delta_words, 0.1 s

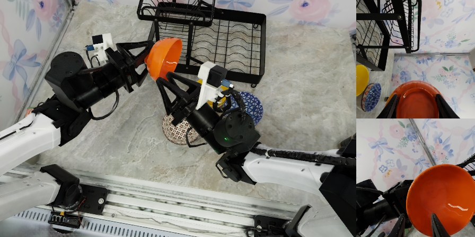R -26 445 300, -68 -26 69, 53 47 71, 35. L -70 446 376, 76 1 65, 3 -100 -1, 49. Camera 718, 0 91 42, 100 0 0

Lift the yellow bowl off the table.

R right 29 down 5 near 7 tipnear 4 ccw 1 tipright 4 open 1 L left 6 down 1 away 5 tipaway 2 cw 1 tipleft 1 close 42
